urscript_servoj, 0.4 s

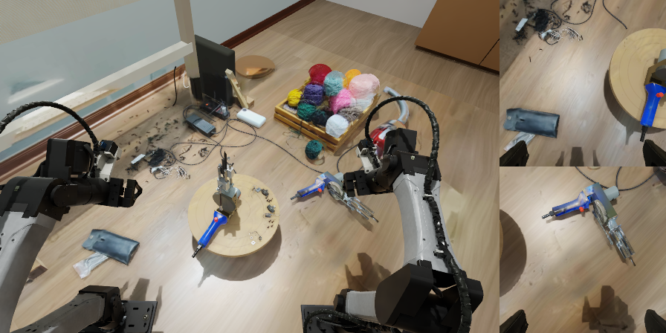R joints -14 78 77 -63 -6 -21, 312 -368 232, 45 -1 -89, 13 -99 7, 93. L joints -2 59 70 -65 6 3, 252 284 271, 59 -12 -80, -14 -99 5, 93. Camera -116 -35 838, 63 -1 -78, 2 -100 3
servoj([-0.2414, 1.3666, 1.3514, -1.1071, -0.1013, -0.3610]) # right
rq_move(0) # right
servoj([-0.0368, 1.0222, 1.2168, -1.1335, 0.0989, 0.0562]) # left
rq_move(0) # left

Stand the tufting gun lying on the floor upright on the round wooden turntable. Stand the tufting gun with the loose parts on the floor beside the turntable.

servoj([-0.2638, 1.4404, 1.2098, -0.8382, -0.1051, -0.5092]) # right
servoj([-0.2283, 0.8719, 0.9795, -0.8307, 0.0136, -0.0652]) # left
